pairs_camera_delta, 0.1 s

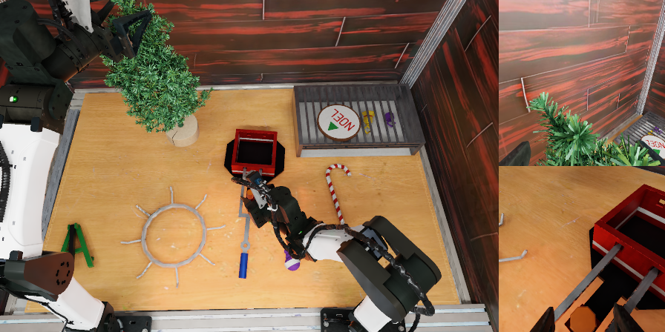R 5 77 919, -54 -35 76, 77 -57 28, 48. L -211 -277 584, 58 -73 36, 81 51 -28, 77. Camera 924, -2 -46 -89

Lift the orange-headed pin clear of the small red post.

R: position x=-1 y=+2 z=+4 rotation rx=-1.2 ry=+0.9 rz=-0.6 grip=-1 | L: position x=+1 y=-1 z=+5 rotation rx=-0.5 ry=+0.0 rz=+0.0 grip=-41
